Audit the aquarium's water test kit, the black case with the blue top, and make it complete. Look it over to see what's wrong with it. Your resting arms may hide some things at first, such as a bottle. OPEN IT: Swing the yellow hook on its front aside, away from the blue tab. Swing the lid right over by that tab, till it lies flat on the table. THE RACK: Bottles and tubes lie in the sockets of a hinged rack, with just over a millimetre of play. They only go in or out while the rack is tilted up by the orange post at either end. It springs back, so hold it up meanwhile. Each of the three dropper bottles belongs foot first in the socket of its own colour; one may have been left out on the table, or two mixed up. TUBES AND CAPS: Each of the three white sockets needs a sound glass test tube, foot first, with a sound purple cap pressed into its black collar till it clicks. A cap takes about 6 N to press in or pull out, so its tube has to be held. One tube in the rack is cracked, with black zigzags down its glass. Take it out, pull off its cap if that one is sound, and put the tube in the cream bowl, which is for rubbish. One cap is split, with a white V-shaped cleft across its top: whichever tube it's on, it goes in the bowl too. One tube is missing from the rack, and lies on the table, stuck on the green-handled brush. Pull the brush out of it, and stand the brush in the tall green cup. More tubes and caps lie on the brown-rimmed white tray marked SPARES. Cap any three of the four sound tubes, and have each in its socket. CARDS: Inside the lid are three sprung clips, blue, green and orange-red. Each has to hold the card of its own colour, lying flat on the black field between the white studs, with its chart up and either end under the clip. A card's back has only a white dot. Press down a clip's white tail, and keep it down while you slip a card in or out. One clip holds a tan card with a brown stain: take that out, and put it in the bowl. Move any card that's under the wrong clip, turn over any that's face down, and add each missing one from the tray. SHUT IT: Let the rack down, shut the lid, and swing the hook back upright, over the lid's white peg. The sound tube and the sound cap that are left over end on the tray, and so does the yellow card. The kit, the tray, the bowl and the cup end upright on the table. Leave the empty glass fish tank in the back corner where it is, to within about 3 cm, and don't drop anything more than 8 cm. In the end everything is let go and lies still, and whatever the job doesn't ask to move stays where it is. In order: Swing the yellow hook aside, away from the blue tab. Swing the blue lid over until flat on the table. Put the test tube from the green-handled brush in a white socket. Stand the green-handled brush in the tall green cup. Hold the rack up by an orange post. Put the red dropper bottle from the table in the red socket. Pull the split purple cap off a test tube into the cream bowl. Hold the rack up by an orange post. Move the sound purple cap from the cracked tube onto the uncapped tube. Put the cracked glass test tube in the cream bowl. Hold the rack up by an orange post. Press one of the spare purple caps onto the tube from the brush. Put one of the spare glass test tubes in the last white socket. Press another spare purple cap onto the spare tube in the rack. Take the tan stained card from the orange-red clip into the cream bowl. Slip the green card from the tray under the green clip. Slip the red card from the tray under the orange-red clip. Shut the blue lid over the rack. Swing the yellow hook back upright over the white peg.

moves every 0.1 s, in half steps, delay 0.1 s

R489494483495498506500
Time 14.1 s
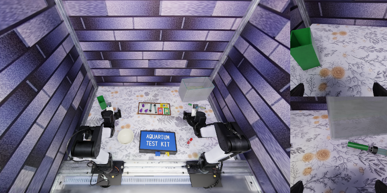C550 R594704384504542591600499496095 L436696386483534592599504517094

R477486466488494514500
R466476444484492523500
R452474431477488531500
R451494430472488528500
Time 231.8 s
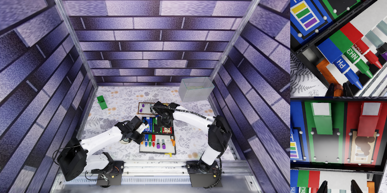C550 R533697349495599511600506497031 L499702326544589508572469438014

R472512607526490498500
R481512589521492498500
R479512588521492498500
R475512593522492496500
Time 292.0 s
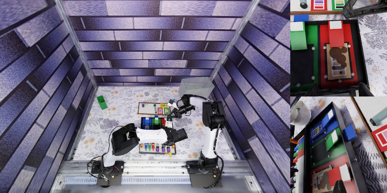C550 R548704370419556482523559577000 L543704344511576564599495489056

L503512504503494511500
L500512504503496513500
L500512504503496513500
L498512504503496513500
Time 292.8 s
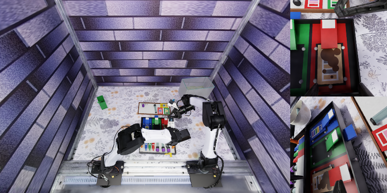C550 R548704370419556482523559577000 L547707345509576564600495492056

L487504500503498513500
L487504500503498511500
L488504501502498510500
L491502500501500507500
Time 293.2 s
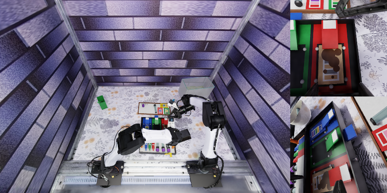C550 R548704370419556482523559577000 L546707345507576565600497492056

L495502502
L497500501
hold
hold
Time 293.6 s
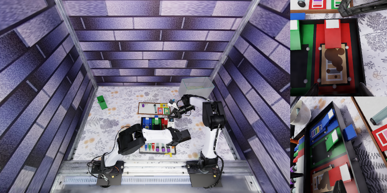C550 R548704370419556482523559577000 L545707345505576565600500492056

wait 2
R494506499 L498506508501498498500
R486510497 L492512516501494498500
R475516496501498498500 L490522524501494498500
R466518496 L489530530500494500500
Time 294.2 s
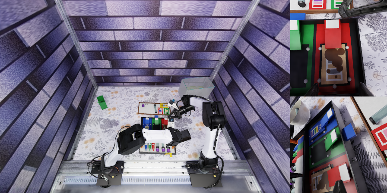C550 R548705370419556482524559577000 L545707345505576565600500493056

R470520498 L489536535500494500500
R480522499 L488538532
R491516504 L491532522
R495518504 L494522512
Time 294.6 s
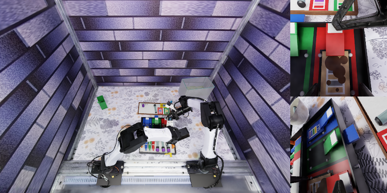C550 R545708369420556481524559577000 L545711349503575566600499496056

R496520503 L495516506
R498520499 L493512505
R498526499 L491512504
R501530498 L489512503
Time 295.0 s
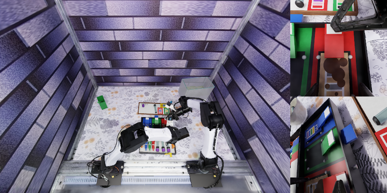C550 R544709370419556482524559578000 L545712350504575566600499495056

R501534498 L489514503
R502532496 L491512504
R503526495 L494506504
R503522495
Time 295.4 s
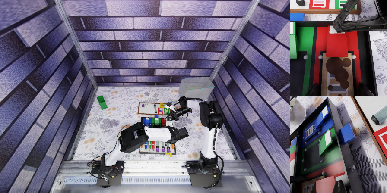C550 R544711370419555483523558578000 L544713350503575566600500496056

R503520495
R503520495
R503520495
R503520495
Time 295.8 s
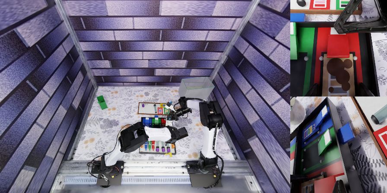C550 R544711370418555483523559578000 L544713350503575566600500496056

R503518495
R505516496
R503516495500498496500
R503516495500498496500
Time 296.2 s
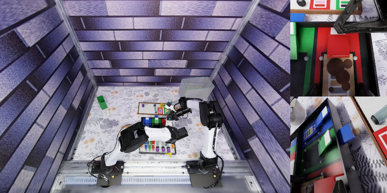C550 R544711370418554483523559577000 L544713350503575566600500496056

R503516495501498494500
R503516495499496493500
R503516495499496493500
R503516495499496493500
R503516495499496493500
R503516495499498493500
R503516495499498493500 L501500498500500500492
R503516495499498493500 L500500500500500500492
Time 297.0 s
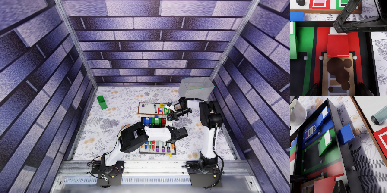C550 R544711370417554483522559578000 L544713350503576565600500496053

R503516495499498493500 L500500500500500500484
R503516495499498493500 L501500498500500500484
R503516495499498493500 L501500498500500500489
R503516495499498493500 L500500500500500500490
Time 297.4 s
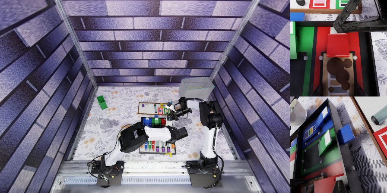C550 R544711370417554483522559578000 L544713350503576565600500496043

R503516495499498493500 L500500500500500500492
R503516495499498493500 L500500500500500500492
R503516495499498493500
R503516495499498493500
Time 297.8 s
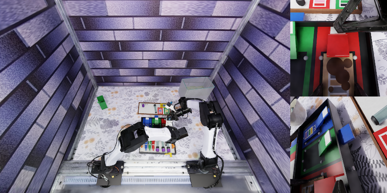C550 R544711370417554483522559578000 L544713350503576565600500496043

R503516495499498493500 L500498500496500500490
R503516495499498493500 L500494500491500500490
R503516495499498493500 L502490501482500500490
R503516495499498493500 L504486502476500499490
R503516495499498493500 L502480496473500500490
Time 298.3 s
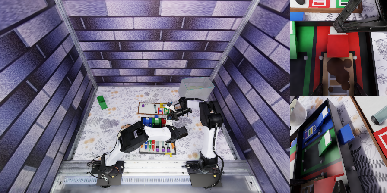C550 R544711370417554483522559578000 L544712350503579561600499496043

R503516495499498493500 L500476491472502502490
R503516495499498493500 L498476477479502502490
R503516495499498493500 L498474465487502503490
R503512495499498493500 L497458462493500501490
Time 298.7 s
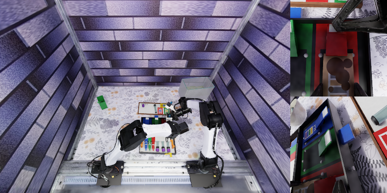C550 R544711370417554483522559578000 L544711349502585552600500496043

R503508495499498493500 L499436463
R502500496499498493500 L482420469498496495490
R500494496499498493500 L459414470496494494490
R500488496499498493500 L433416477495490493490
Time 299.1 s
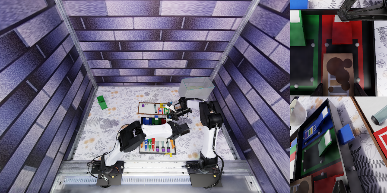C550 R544711370417554483522559577000 L541706344500587550600502496043

R499484497499498493500 L416428480494486495490
R499480497499498493500 L408442482493484496490
R499480497499498493500 L430458491495486497490
R505468498501498494500 L430462491495486497490
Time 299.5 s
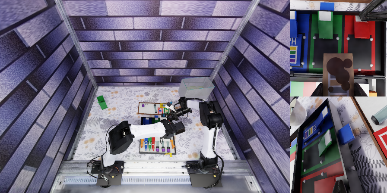C550 R544711370418554482523559577000 L529698341498588547600502502043

R513458500501498494500 L427462489493486496490
R520448501 L412460484493484496490
R518450500 L429460489494486495490
R518456505505506491500 L429464489494486495490
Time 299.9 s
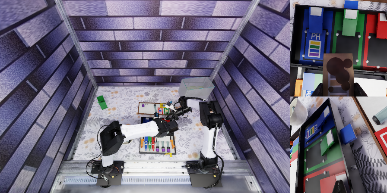C550 R545709369419555480523561576000 L518694339495590544600502507043

R516458513508516488500 L424472486493486496490
R517458520512524486500 L405476483492484498490
R513460522513522488500 L426474487495488497490
R509460531514524489500 L429476486495488497490
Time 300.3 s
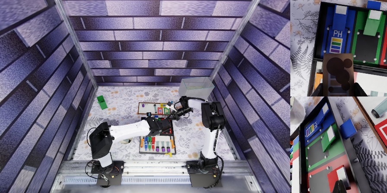C550 R547708368422561484532559574000 L506692338493591540599502514043

R504460536516528490500 L425482484495486497490
R501462537519532489500 L408488482491484500490
R500460536518526491500 L427486485494488499490
R497458541520526492500 L429488486495488497490
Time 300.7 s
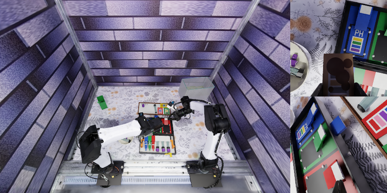C550 R549709369426567494545556570000 L494691336490593537598502520043

R492458541520526492500 L424496481492490498490
R488456537521528490500 L407500479491486500490
R486452536521522495500 L429496484494490499490
R487448538522524496540 L432500483494492499490
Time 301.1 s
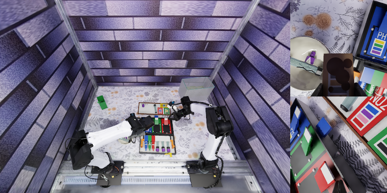C550 R549711371431573503556551565000 L484691334488594533596503527043

R490448537522526496540 L429508481492492498490
R491456536522530493532 L413514480491490500490
R502470548523528489500 L435506482494494499490
R506472555525534486513 L465498489
